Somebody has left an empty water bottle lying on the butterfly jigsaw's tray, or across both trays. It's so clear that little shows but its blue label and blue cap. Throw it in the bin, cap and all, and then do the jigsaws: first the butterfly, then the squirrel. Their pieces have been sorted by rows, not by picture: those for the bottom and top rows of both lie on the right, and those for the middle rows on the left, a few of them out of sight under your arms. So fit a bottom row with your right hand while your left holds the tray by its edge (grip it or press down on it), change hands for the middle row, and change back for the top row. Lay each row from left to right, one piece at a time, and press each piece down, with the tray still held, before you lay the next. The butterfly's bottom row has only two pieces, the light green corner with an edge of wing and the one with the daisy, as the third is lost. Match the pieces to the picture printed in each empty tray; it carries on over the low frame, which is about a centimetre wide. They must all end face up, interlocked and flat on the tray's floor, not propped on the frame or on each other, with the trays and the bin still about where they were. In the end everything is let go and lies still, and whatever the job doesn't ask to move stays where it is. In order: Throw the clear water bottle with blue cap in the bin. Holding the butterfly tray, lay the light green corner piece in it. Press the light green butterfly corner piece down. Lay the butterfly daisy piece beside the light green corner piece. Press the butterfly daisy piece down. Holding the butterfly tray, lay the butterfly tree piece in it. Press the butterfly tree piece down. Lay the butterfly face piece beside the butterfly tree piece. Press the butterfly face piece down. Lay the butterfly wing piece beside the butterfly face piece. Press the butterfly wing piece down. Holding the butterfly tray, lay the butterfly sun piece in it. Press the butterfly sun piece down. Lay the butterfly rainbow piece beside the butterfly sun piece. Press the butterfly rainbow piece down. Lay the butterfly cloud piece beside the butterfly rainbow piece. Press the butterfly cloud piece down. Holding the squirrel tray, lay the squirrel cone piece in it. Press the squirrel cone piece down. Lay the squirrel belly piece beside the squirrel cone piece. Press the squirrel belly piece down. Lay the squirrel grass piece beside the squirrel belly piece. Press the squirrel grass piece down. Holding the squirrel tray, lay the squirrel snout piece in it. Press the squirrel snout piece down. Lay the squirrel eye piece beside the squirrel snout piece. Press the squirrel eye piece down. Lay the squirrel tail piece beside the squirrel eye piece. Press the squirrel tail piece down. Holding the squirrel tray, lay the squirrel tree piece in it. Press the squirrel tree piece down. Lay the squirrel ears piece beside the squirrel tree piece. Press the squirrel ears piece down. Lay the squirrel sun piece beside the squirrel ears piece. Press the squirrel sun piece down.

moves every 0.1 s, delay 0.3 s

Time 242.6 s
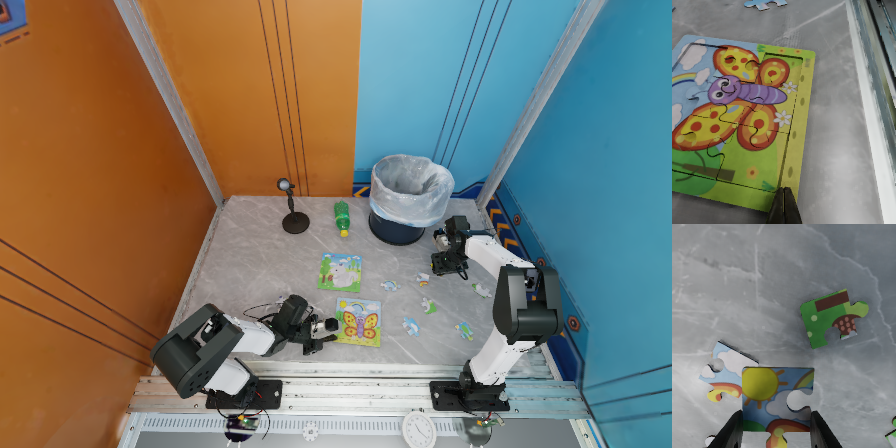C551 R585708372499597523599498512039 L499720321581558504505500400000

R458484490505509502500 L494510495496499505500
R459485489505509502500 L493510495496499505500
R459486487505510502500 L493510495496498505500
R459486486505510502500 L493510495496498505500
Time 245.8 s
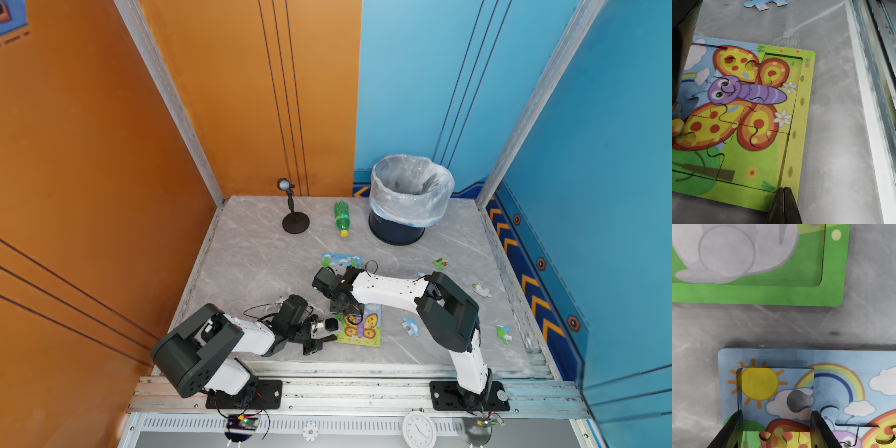C551 R508717345504597524599499487039 L499720321581558504505500400000

R495494500 L494510495496499505500
R496494499 L493510495496498505500
R496494499 L494510495496499505500
R497494499 L494510495496499505500
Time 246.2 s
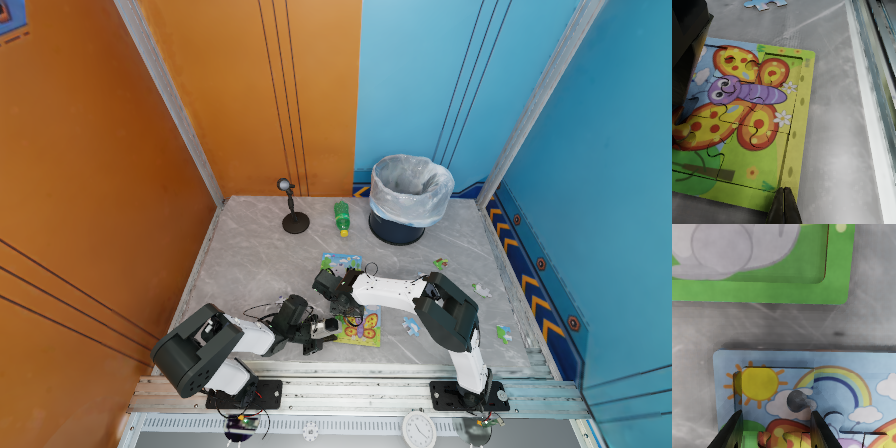C551 R508719344504597525599499487039 L499720321581558504505500400000

R497495499 L494510495496499505500
R498495500 L494510495496499505500
R499495501 L494510495496499505500
R499495501 L494510495496499505500
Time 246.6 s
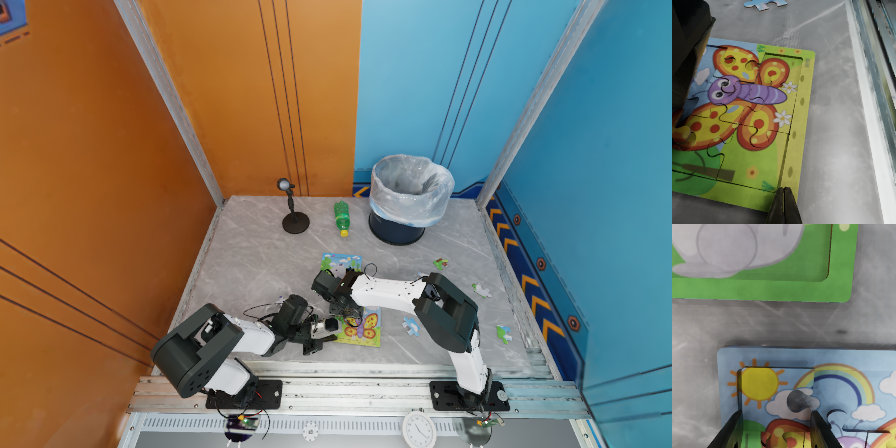C551 R507718344504596526599499487039 L499720321581558504505500400000

R499496501 L494510495496499505500
R499496501 L494510495496499505500
R498496501 L494510495496499505500
R498496501 L494510495496499505500
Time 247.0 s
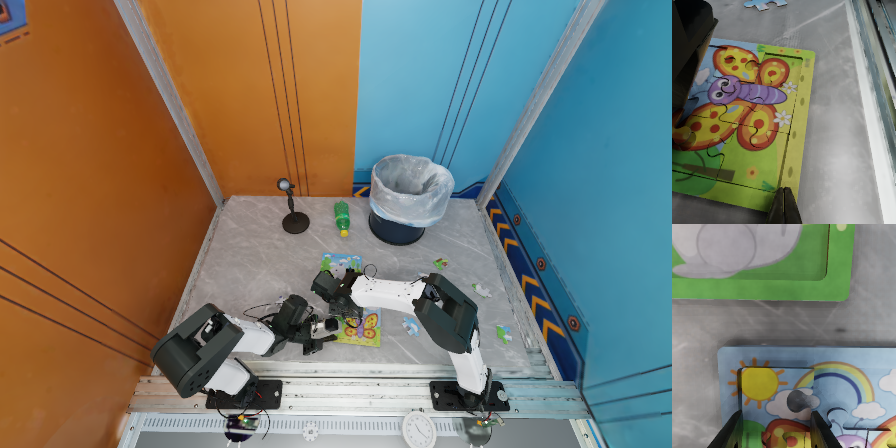C551 R507718344505596527599499486039 L499720321581558504505500400000

R499497501 L494510495496499505500
R499498500 L494510495496499505500
L494510495496499505500
L494510495496499505500
L494510495496499505500
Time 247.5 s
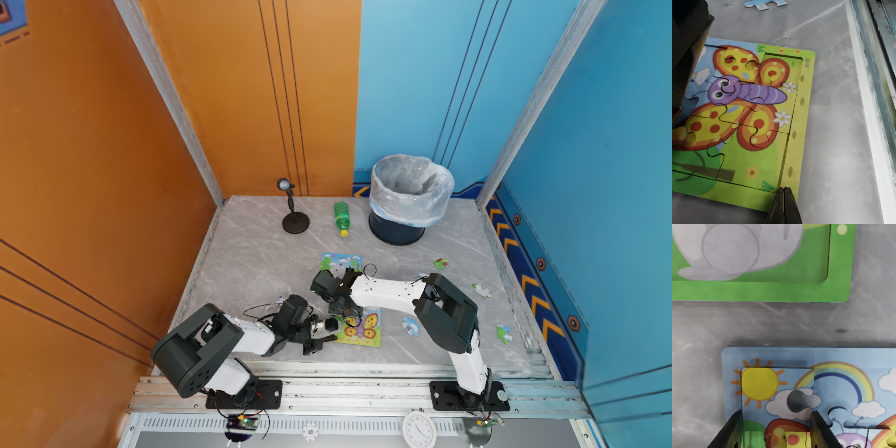C551 R507718344504596527599499486039 L499720321581558504505500400000

L494510495496499505500
L494510495496499505500
L494510495496499505500
L494510495496499505500
L494510495496499505500
L494510495496499505500
R499499499 L493511494496498505500
R499499498 L492513493496498506500
R499500498 L492513493496499505500
R499501499 L492513493495499505500
R500502500 L492512493495499505500
R501503500 L492512494495499505500
R500504500 L492511494496498505500
R500504500 L492512494496498506500
R500504500 L492512494496498506500
R500505500 L492512493495499506500
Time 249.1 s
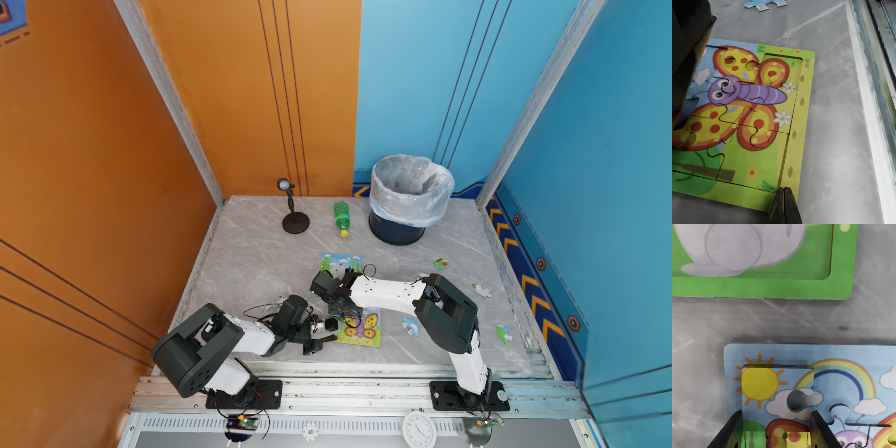C551 R507718344504596527599499486039 L499720321581558504505500400000

R500505500 L492512493495499506500
R501505500 L492512493495499506500
R502505499 L492512493495499506500
R503505498 L492512493495499506500
R503504499 L492512493495499506500
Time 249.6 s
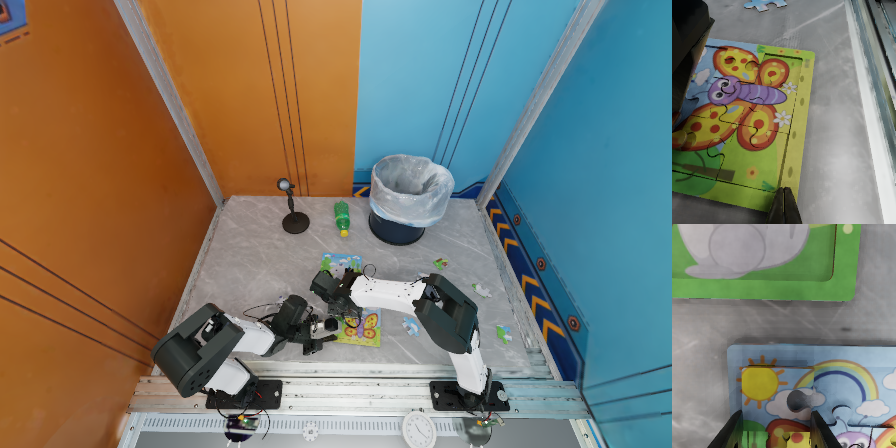C551 R506718344503596527599501486039 L499720321581558504505500400000

R502503499 L492512493495499506500
R501502500 L492512493495499506500
L492512493495499506500
L492512493495499506500
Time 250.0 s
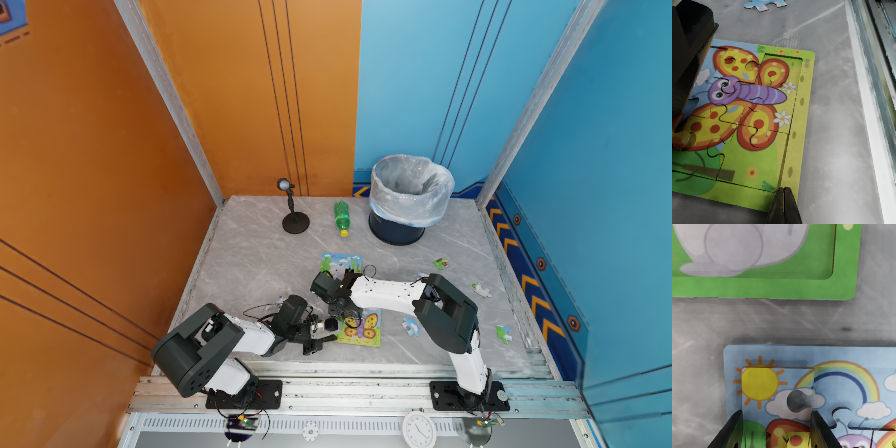C551 R506718344504596527599500486039 L499720321581558504505500400000

L492512493495499506500
L492512493495499506500
L492512493495499506500
L492512493495499506500
R502497501 L492512493495499506500
R503493502500501500500 L492512493495499506500
R502492501 L492512493495499506500
R502491501 L492512493495499506500
R500492501 L492512493495499506500
R499493501 L492512493495499506500
R499494501 L492512493495499506500
R498495500 L492512493495499506500
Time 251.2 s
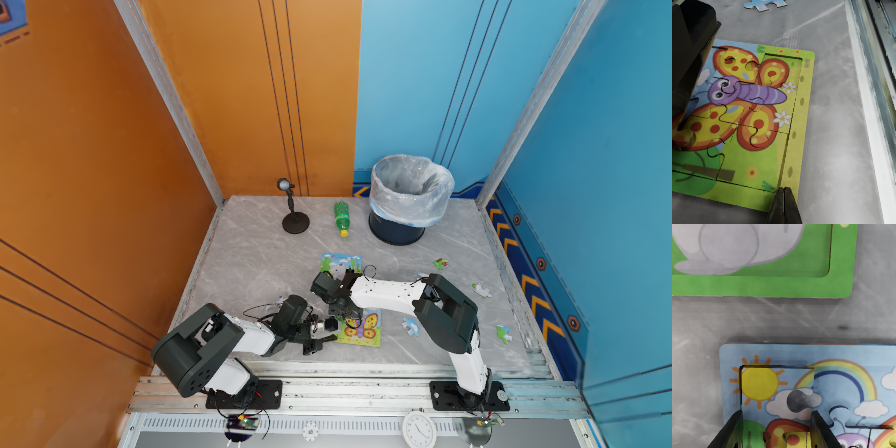C551 R507718343504596527599499486039 L499720321581558504505500400000

R498496500 L492512493495498506500
R498497500 L492512493495498506500
R499498501 L492512493495499506500
R499498501 L492512493495498506500
R498499501 L492512493495498506500
R498499500 L492512493495498506500
R499500500 L492512494495498506500
L492512494495498506500
R499501500 L492512494495498506500
L492512493495498506500
L492512493495498506500
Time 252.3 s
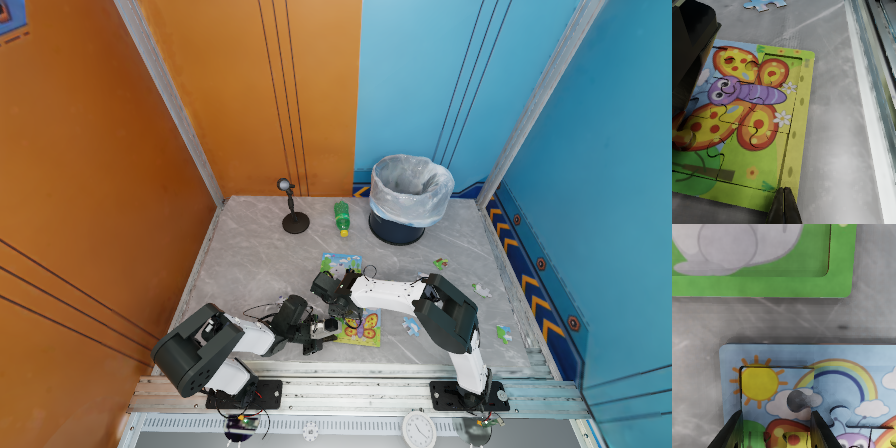C551 R507719343504596527599500485039 L499720321581558504505500400000

L492512493495498506500
L492512494495498506500
L492512494495498506500
L492512494495498506500
L492512493495498506500
L492512493495498506500
L492512493495498506500
L492512494495498506500
L492512494495498506500
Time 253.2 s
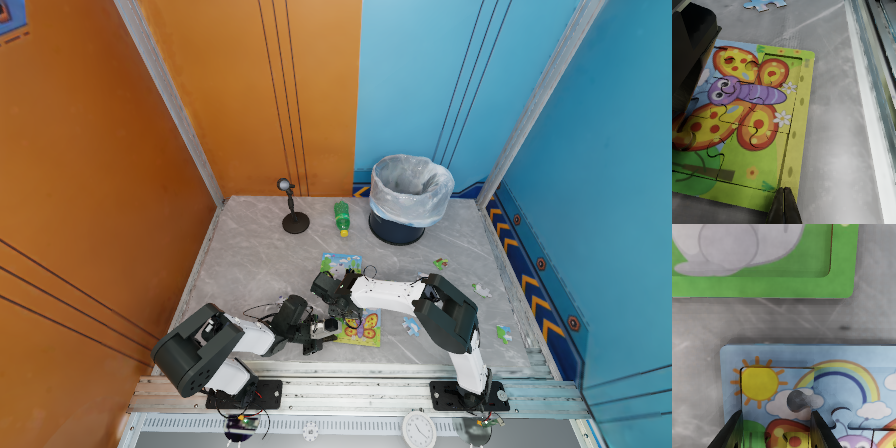C551 R507719343504596527599500485039 L499720321581558504505500400000

L492512494495498506500
L492512493495498506500
L492512493495498506500
R501496501 L492512493495498506500
R502492503 L492512494495498506500
R502490503 L492512494495498506500
R502489503 L492512494495498506500
R500490502 L492512493495498506500
R499491502 L492512493495498506500
R498492503 L492512493495498506500
R498493503 L492512494495498506500
R498494503 L492512494495498506500
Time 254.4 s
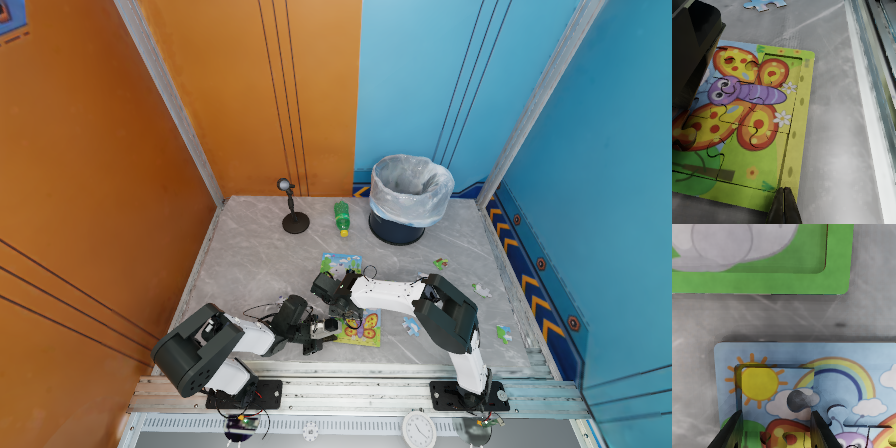C551 R507719343505596526599499485039 L499720321581558504505500400000

R498495503 L492512494495498506500
R498496502 L492512493495498506500
R497497502 L492512493495498506500
R497497502 L492512493495498506500
R498498502 L492512494495498506500
R498498501 L492512494495498506500
R498499501 L492512494495498506500
L492512493495498506500
L492512493495498506500
L492512493495498506500
L492512494495498506500
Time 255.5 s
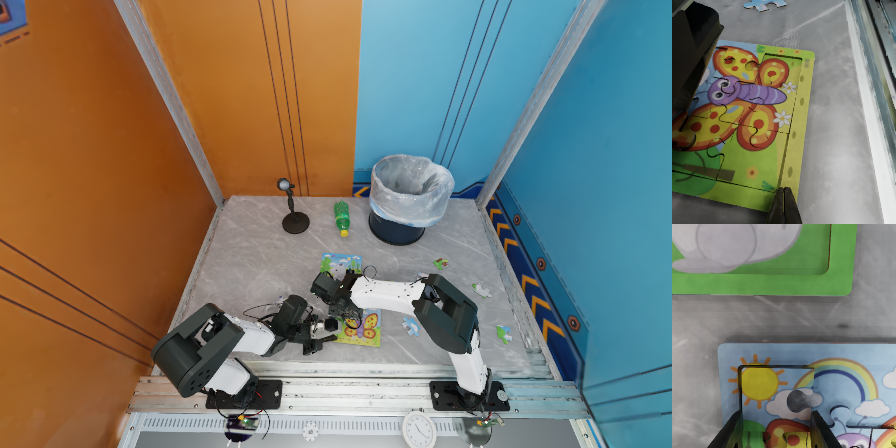C551 R507719343504596527599500485039 L499720321581558504505500400000

L492512494495498506500
L492512494495498506500
L492512493495498506500
L492512493495498506500
L492512493495498506500
L492512494495498506500
L492512494495498506500
L492512494495498506500
L492512493495498506500
L492512493495498506500
L492512493495498506500
R500500500500500500514 L492512494495498506500
R500500500500500500506 L492512494495498506500
L492512494495498506500
L492512493495498506500
L492512493495498506500
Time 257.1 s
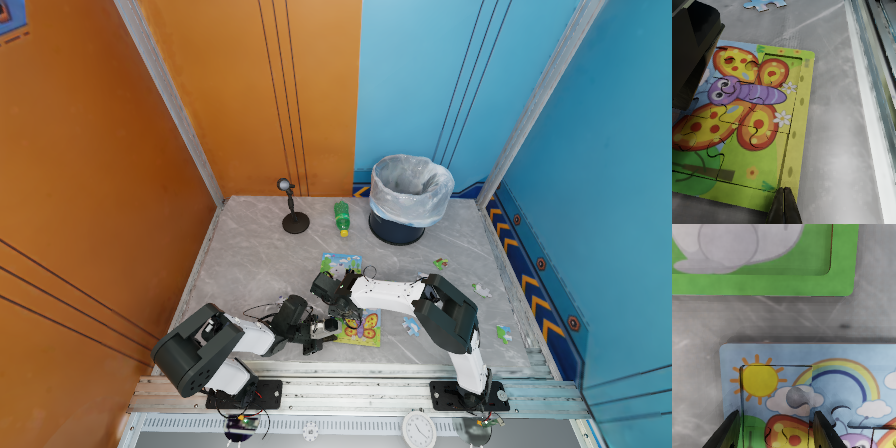C551 R507719343504596527599500485049 L499720321581558504505500400000

L492512493495498506500
L492512494495498506500
R500493500 L492512494495498506500
R500487500499500500500 L492512494495498506500
R499484506497499500500 L492512493495498506500
R498481512496499501500 L492512493495498506500
R497485515496499501500 L492512493495498506500
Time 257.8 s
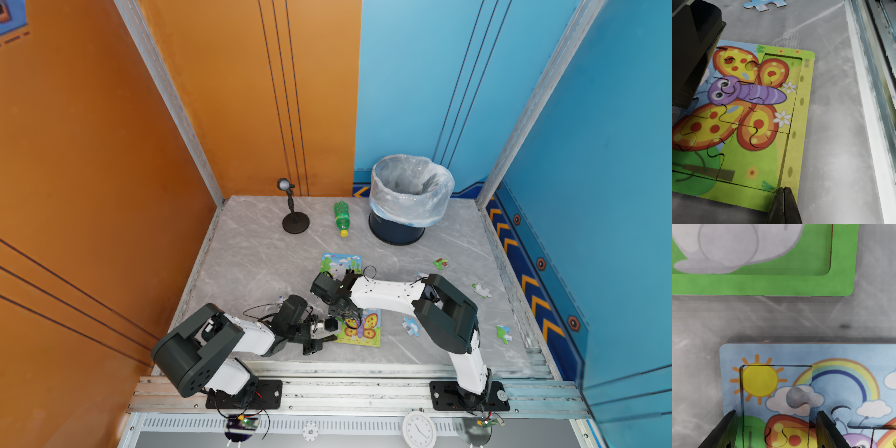C551 R507719343504596527599500485047 L499720321581558504505500400000

R502493516494498500500 L492512494495498506500
R504505508493498498495 L492512494495498506500
R503513502493497498495 L492512494495498506500
R502517497494497498494 L492512493495498506500
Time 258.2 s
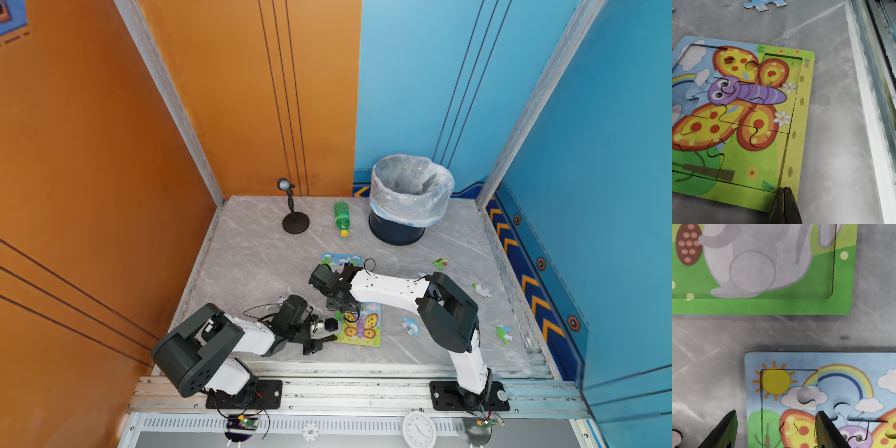C551 R505712348502596527599503484047 L499720321581558504505500400000

R501516497495497498494 L492512493495498506500
R502515498496498499494 L492512493495498506500
R502516498496498499494 L492512494495498506500
R502516497496498499494 L492512494495498506500
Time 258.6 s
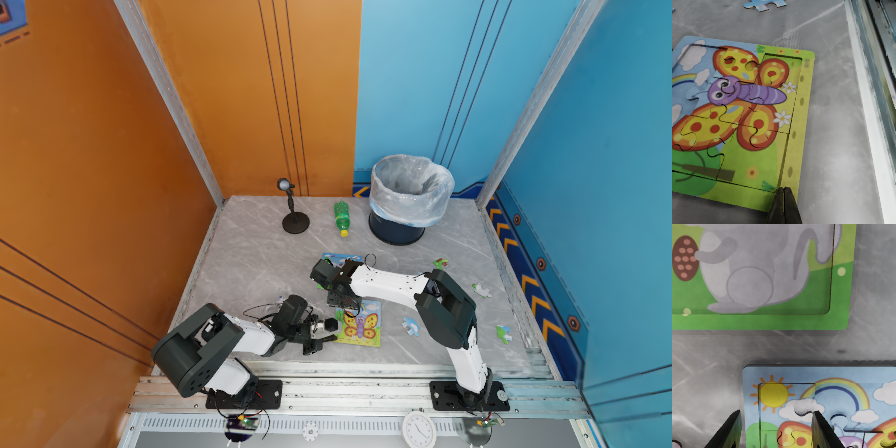C551 R506714349503597525599501485039 L499720321581558504505500400000

R501516498496498499494 L492512494495498506500
R501515498496498499494 L492512493495498506500
R501515498496498499494 L492512493495498506500
R502514498496498499494 L492512493495498506500
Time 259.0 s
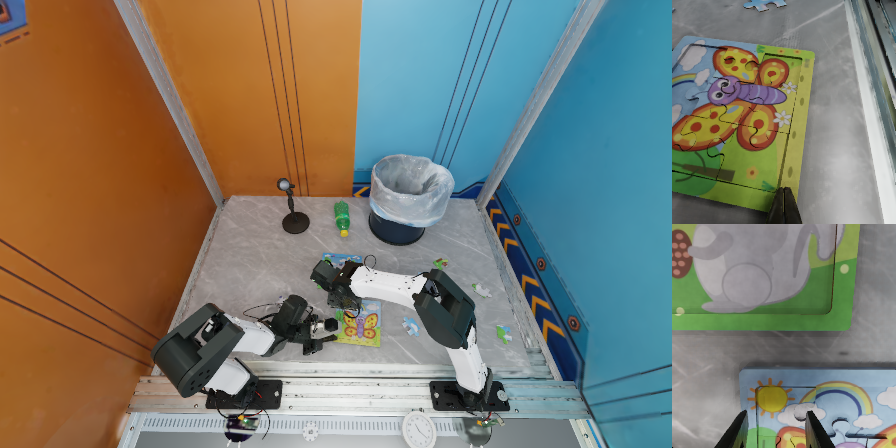C551 R506715349503597525599501485032 L499720321581558504505500400000

R502513497496498499494 L492512494495498506500
R503514497496498499494 L492512494495498506500
R503514497495498498494 L492512494495498506500
R504516497495498497494 L492512493495498506500
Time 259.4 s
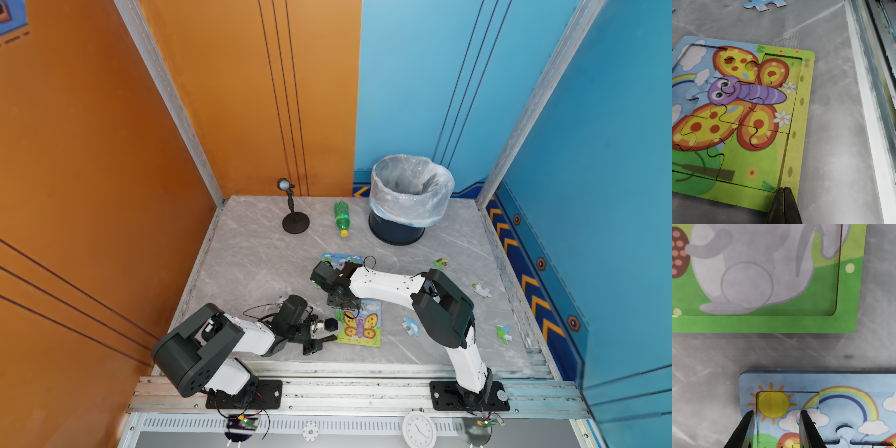C551 R506717349503597525599501485025 L499720321581558504505500400000

R504518497494498497494 L492512493495498506500
R503516498495498497494 L492512493495498506500
R503515497495499497494 L492512494495498506500
R504515497495499497494 L492512494495498506500
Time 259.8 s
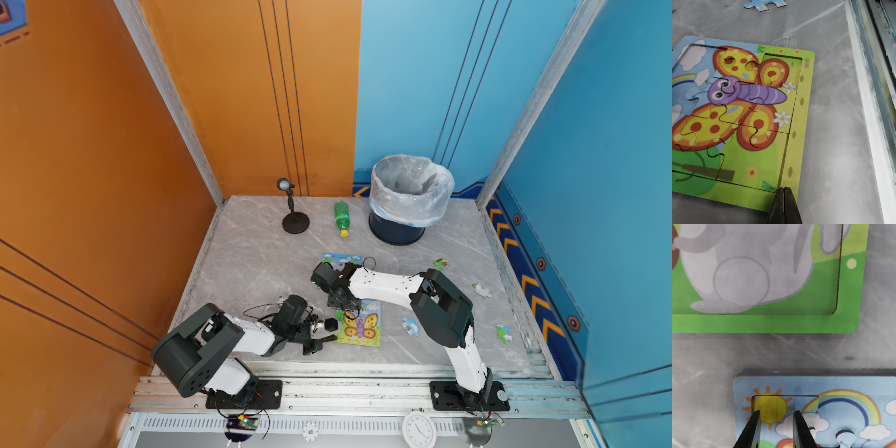C551 R506719349504597524599499485017 L499720321581558504505500400000

R504515497495499497495 L492512494495498506500
R504515498495499497495 L492512493495498506500
R504515497495499497495 L492512493495498506500
R504515497495499497495 L492512493495498506500
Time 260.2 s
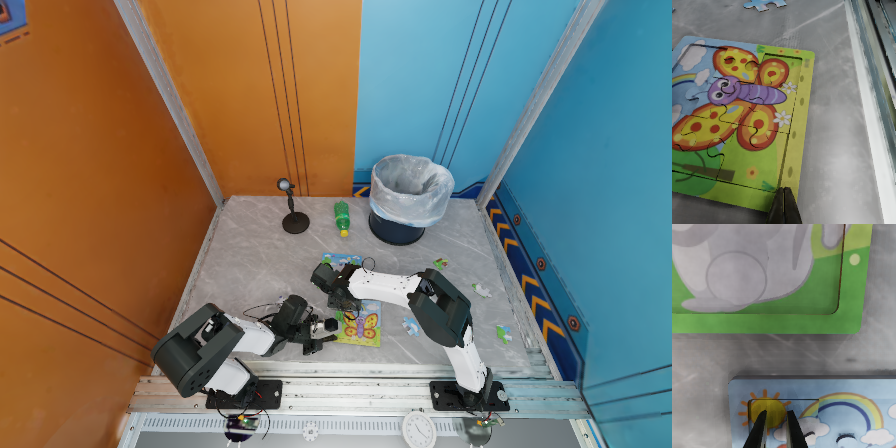C551 R506719349504597524599499486009 L499720321581558504505500400000

R504515497495499497500 L492512494495498506500
R505515497494499497500 L492512494495498506500
R505514497495499498500 L492512494495498506500
R504514497495499498500 L492512493495498506500
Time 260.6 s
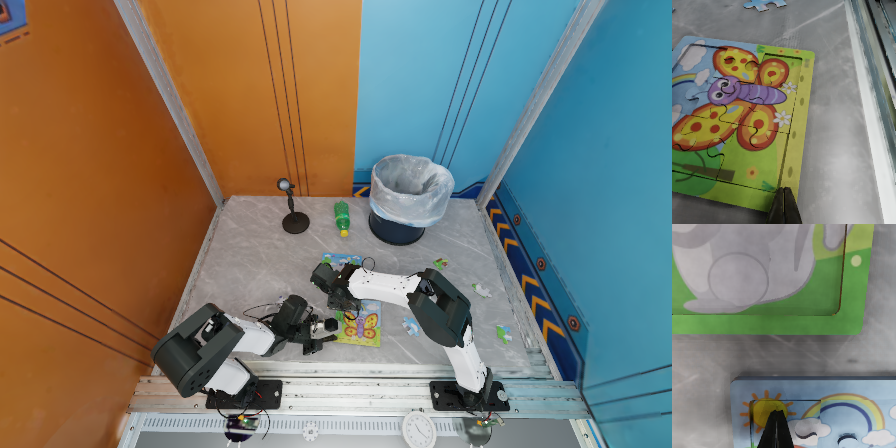C551 R506719349504597524599499486000 L499720321581558504505500400000

R505514497496499498500 L492512493495498506500
R505514497496499498500 L492512494495498506500
R505514497496499498500 L492512494495498506500
R504514497496499498500 L492512494495498506500
